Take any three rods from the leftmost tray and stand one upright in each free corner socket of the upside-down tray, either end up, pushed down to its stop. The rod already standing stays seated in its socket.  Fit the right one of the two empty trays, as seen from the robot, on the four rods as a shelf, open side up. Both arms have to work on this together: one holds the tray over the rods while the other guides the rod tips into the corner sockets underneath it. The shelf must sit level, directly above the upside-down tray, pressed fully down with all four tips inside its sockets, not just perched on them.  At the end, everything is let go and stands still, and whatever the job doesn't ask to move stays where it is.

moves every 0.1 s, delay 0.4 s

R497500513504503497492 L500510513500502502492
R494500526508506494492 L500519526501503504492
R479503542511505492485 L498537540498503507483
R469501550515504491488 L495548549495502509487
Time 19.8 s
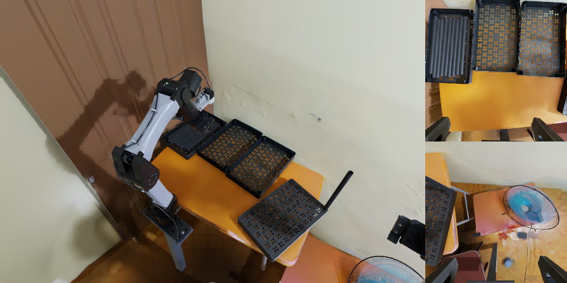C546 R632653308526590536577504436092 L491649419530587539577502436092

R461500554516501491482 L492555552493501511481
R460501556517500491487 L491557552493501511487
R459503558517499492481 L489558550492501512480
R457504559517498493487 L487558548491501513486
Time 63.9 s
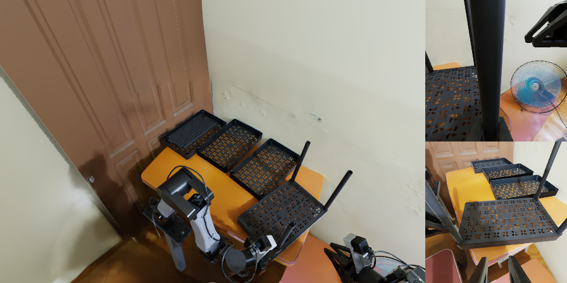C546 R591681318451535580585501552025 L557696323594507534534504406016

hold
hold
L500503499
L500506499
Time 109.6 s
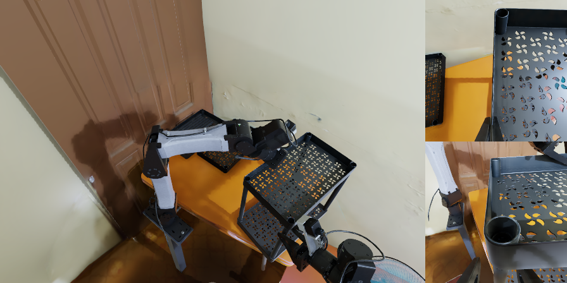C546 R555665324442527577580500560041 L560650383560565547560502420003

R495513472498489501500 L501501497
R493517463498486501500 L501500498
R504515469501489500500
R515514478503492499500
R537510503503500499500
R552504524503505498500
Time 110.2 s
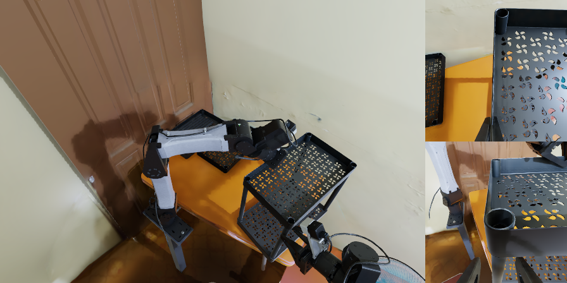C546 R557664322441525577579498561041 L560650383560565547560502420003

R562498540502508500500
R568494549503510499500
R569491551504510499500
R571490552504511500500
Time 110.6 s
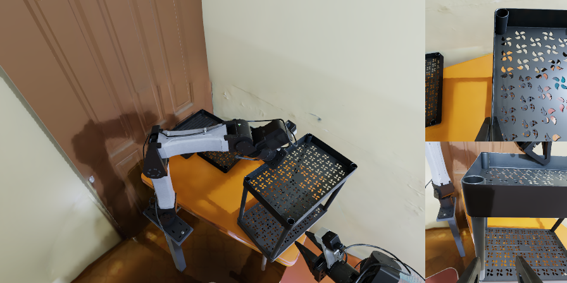C546 R569667321447525581582492557041 L560650382560566545559501420003

R571493551502512501500 L501500500499500499498
R571494550500513502500 L503501500498501498498
R564495549499512503500 L503501501
R558498548498512505500 L502501501
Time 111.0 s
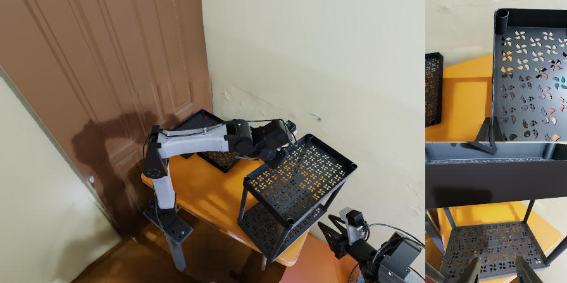C546 R592669336456526586588496547041 L560650382560566545559501419003

R537497542497509505500 L502500503
R519495539497506505500 L501499503
R501494533498503504500 L501499503
R491495531498500504500 L501499503
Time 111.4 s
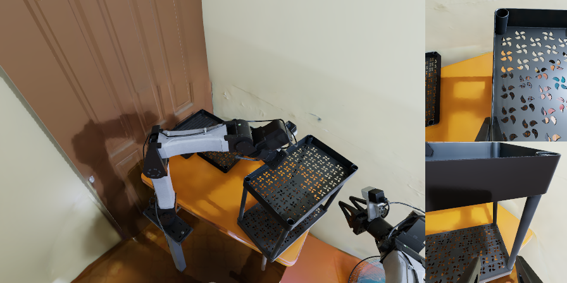C546 R614669353466526590593497536041 L560651382561566544558500419003

R490499525498500504500 L500498503
R492501522498500504500 L500498502
R494503514498500503500 L499498501
R496504508498499503500 L499498500
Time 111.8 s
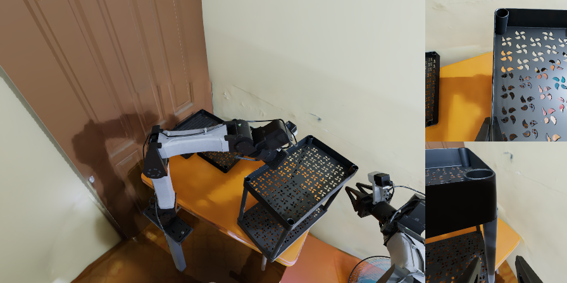C546 R621666364471526592595498531041 L561651382561566543558499419003

R498504505498500503495 L499497500
R498504504498500503495 L499497500
R498504504498500503495 L498497500
R498504504498500503495 L498497500
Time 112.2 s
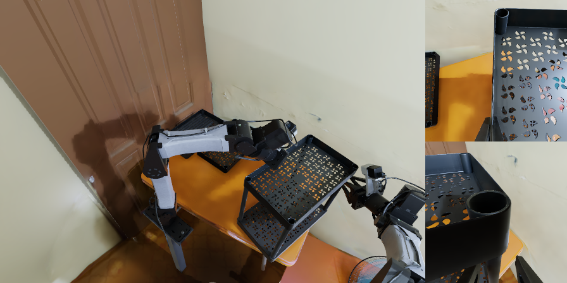C546 R618666370469526592595498532041 L561651382561566543559499419003

R498504504498500503495 L499497500
R498504503498500502495
R499503502498500502495
R499501501499500501495
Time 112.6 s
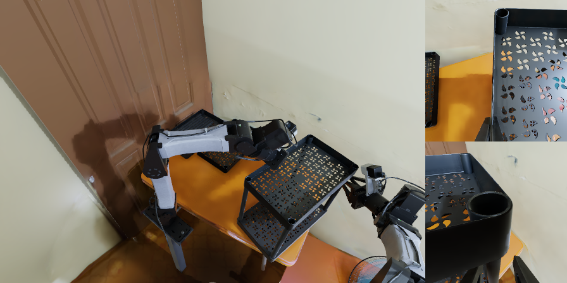C546 R618666370469526592595498532035 L561651382561566543559499419003

R500501500499500501495
R499502499499500501495
R500502499499500501495
R500502499499500501495
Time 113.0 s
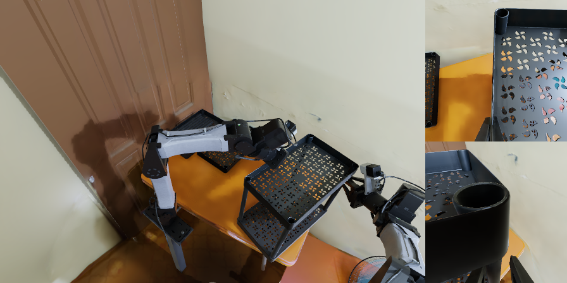C546 R618666371469526591595500532028 L561651382562566543559498419003

R500502499499500500495
R500502499499500500495
R500502499499500500495
R500502499499500500495
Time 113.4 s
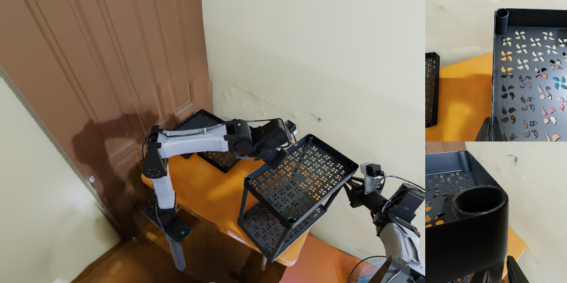C546 R618666371469526591595501532021 L561651382562566543559498419003

R500502499499500500495
R500502499499500500495
R500502499499500500509
R500502499
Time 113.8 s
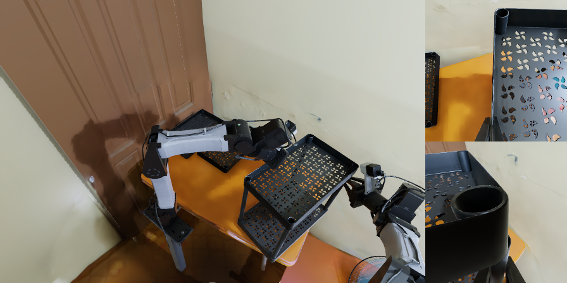C546 R618666371469526591595501532017 L561651382562566543559498419003

R500502499
hold
R500502499
hold
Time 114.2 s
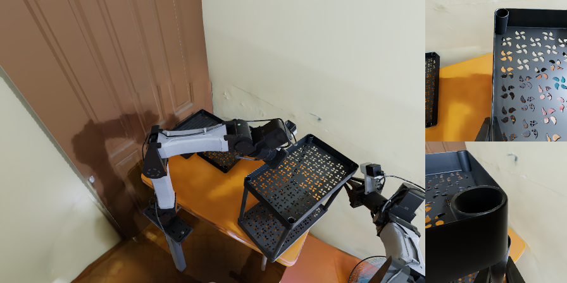C546 R618666371469527591595501532017 L561650382562566543559499419003

hold
hold
hold
hold
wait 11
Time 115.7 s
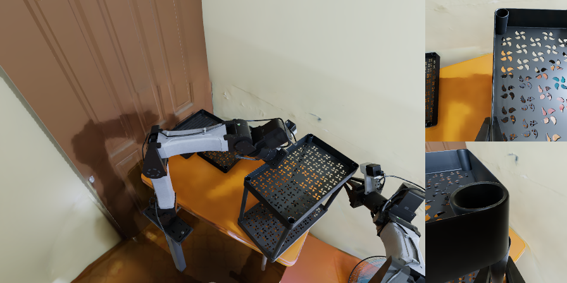C546 R618666371468527591595501533017 L561650382562566543559498419003

R498500498501500499500 L500502500
R496499496502500498500 L499503500
R495499495502500498500 L499503500
R496499496 L499503500
R497499497 L500503500
R498499498 L500503500
R498499498 L499503500
R498499498 L499503500
L500503500
hold
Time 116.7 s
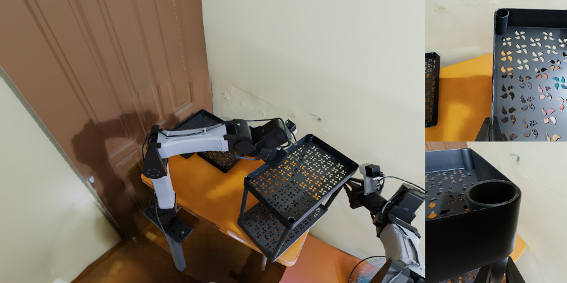C546 R617666370468527591594499533017 L561650382562566543559498419003

hold
hold
hold
hold
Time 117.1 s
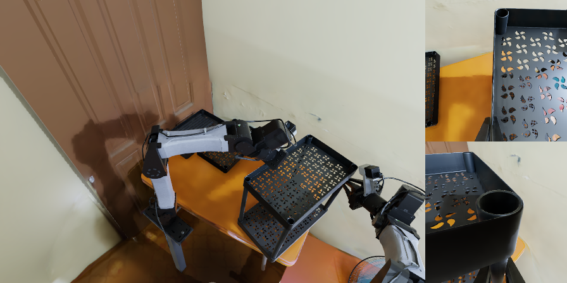C546 R617666369469526591594498533017 L561651382561566543559499419003

hold
R500499501
L499500500
hold
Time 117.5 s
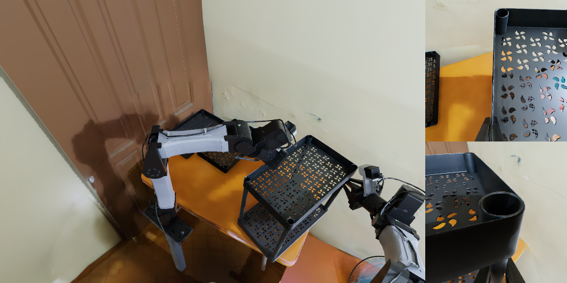C546 R617666369469526591594498533017 L561651382561566543559499419003

L499502500500500501498
L498501500
L498502500
L497503500
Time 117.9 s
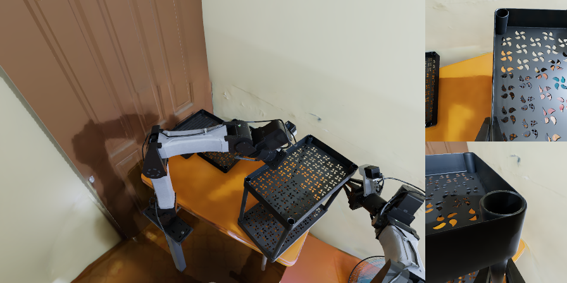C546 R617666369469526591595498533017 L561652382561566543559499419003

L497503500
L497503500
L497503500
L497502500
L497502500
L498502500
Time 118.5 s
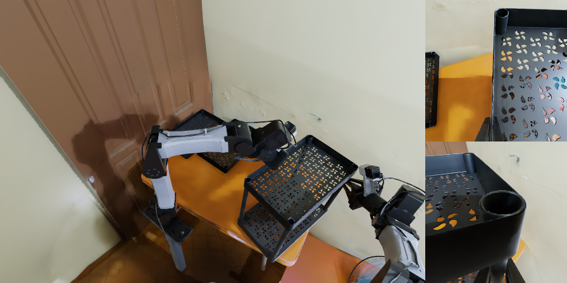C546 R617666370469526592595498532017 L561652382562565544559499419003

L497502500
L498502500
L498502500
L498502500
L498502500
L498502500
L498502500
L499502499
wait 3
R501500500499500499514
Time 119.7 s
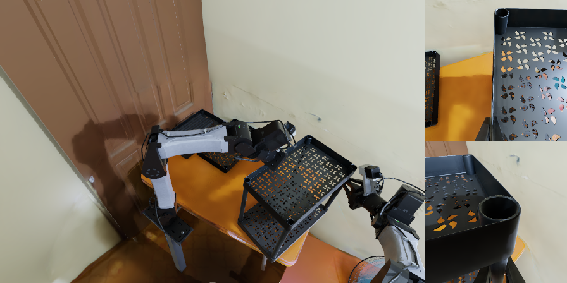C546 R617666370469526592595498532017 L560652383561566544559499419003

R501500500499500499510
R501499501500500499505
R501497501
R501496501 L501498499
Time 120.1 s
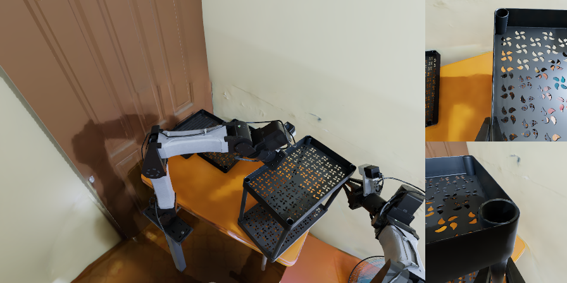C546 R617666370469526591595499532022 L560653383561566544559499419003

R501497501
R501497501501500499509 L501501499500500500498
R501497501501500499509 L502503499499500501498
R500499495501498499505 L502505499
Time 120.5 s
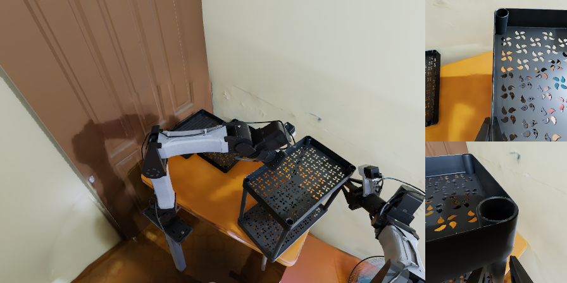C546 R617667369469527591595500532028 L560653383560567544559500419003

R500502489501497499500 L502507500
R500507481501496500500 L503509499499500502498
R499510474500495501500 L503510499498499502498
R499512466500495502500 L504508499
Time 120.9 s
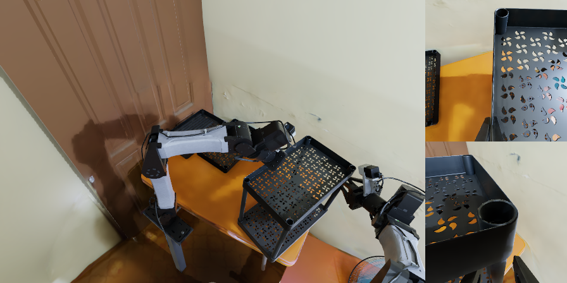C546 R617666370469527591595499532036 L560653383560567544559500419003

R496511464499495503500 L504508499
R493506466500495503500 L504507499
R490502472501495503500 L504507499
R491502476501496503500 L504507499
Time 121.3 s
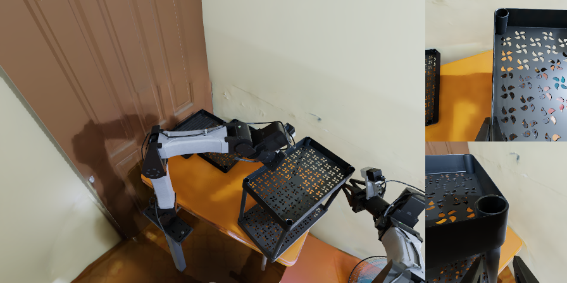C546 R619668367469527591594496533036 L560654382560567544559500419003

R493503479500497503500 L504507499
R495502481500499503500 L503507499
R495502482500499503500 L503505500
R495501483500499504500 L502504500
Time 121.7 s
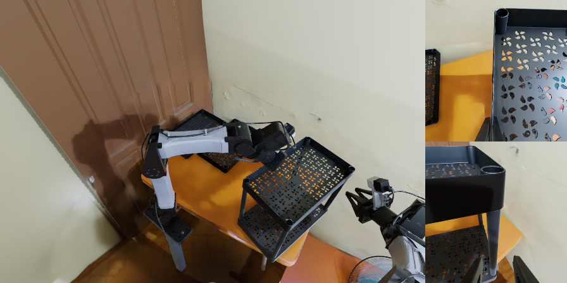C546 R621670360468527591594496534036 L560654382560567544559500419003

R495501483500499504500 L502503500
R495502484500499504500 L501503500
R493501486501499504500 L501503501
R490501488501498503500 L500503500
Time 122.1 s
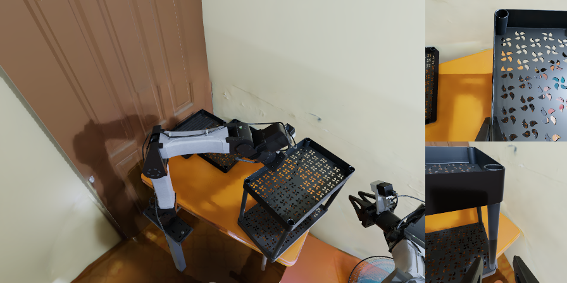C546 R623670357470528591594495533036 L560654382559568543560499420003

R489500489501498503500 L500503500
R490499490501498503500 L499503500
R490499490501498503500 L499503500
R490500491501498503500 L499503500
